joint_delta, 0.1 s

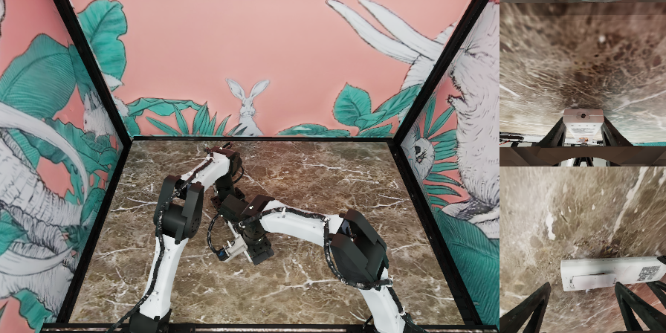R joints 57 125 98 -59 3 -65, 250 53 40, 8 3 -100, 85 51 9, 89. L joints -24 139 114 -80 15 -49, 364 120 17, -33 -16 -93, 51 -86 -3, 48. Camera -109 61 881, 63 0 -78, 1 -100 0

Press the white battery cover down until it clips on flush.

R507460456518502508499 L499505495519501490482
